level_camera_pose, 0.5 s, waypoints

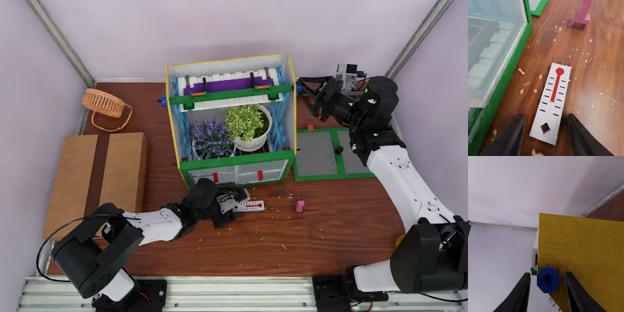R 168 565 456, -75 13 65, 20 98 4, 43. L 4 862 229, 71 65 26, 33 0 -94, 53. Camera 875, -1 91 42, 100 1 0
R542641364425513565520598504043 L501715307571565526533500406053

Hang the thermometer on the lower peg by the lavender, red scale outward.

R542641364425513565520598504044 L501716307571565525533501406000
